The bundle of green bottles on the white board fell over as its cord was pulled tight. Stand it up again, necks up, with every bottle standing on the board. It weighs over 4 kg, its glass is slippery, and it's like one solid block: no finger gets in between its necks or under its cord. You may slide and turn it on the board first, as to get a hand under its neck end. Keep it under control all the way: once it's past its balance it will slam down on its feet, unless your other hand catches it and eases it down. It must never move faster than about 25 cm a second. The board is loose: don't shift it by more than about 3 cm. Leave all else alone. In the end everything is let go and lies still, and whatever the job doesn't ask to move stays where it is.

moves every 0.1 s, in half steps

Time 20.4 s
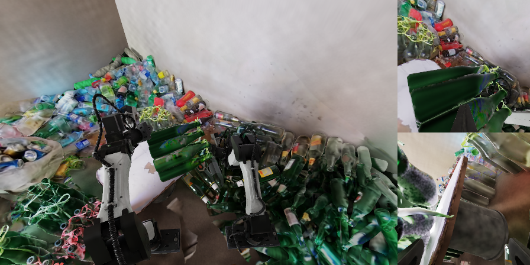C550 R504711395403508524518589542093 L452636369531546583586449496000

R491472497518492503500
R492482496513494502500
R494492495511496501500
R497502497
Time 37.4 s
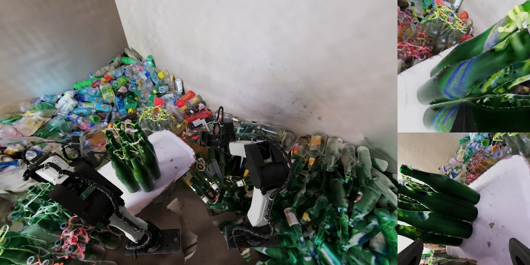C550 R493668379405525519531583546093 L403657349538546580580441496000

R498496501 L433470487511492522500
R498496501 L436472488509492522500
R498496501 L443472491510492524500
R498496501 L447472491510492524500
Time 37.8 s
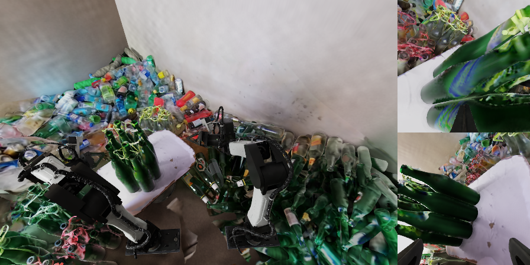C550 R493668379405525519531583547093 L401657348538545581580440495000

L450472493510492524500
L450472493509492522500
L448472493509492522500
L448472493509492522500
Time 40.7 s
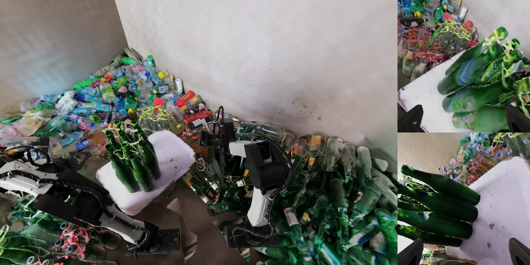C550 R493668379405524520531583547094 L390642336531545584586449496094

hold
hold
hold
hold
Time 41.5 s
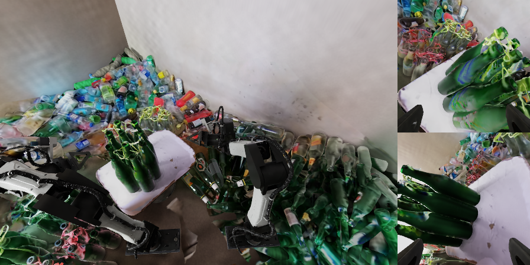C550 R493668379405524520531583547094 L390642336531545583586449496094

hold
hold
hold
hold
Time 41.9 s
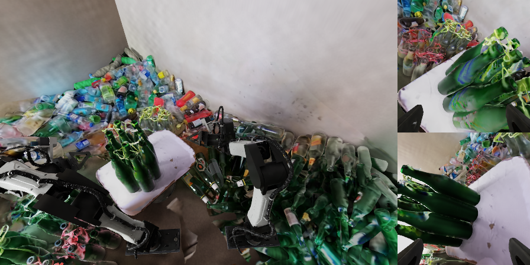C550 R493668379405524520531583547094 L390642336531545583586449496094

done
